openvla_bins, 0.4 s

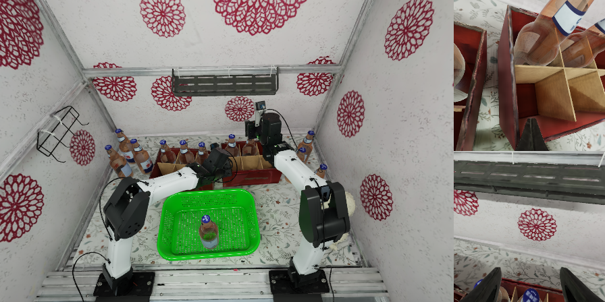R 111 -129 849, -24 -56 79, 97 -20 15, 63. L -5 76 908, 33 -5 94, 92 -22 -33, 0. Camera 865, -1 -67 -74

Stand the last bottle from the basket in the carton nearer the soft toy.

131 170 164 77 137 120 175 128 128 128 128 128 128 0
